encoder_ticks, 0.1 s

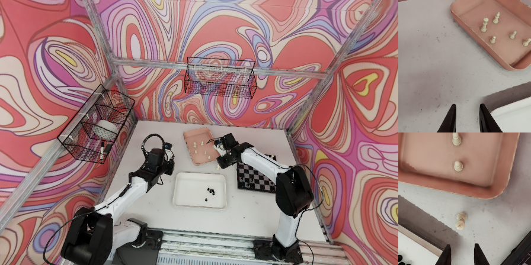R joints 32 112 85 -42 -2 -2, 376 -60 90, 28 23 -93, 57 -82 -3, 23. L joints -14 69 36 -8 0 1, 336 218 134, 73 -19 -66, -25 -97 0, 23. Camera -93 53 882, 65 3 -76, 7 -100 3
2417,3318,3012,1568,2022,2024,23,1887,2832,2460,1956,2052,2055,23

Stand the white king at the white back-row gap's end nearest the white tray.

2428,3343,3036,1545,2045,2035,23,1887,2832,2460,1956,2052,2055,23
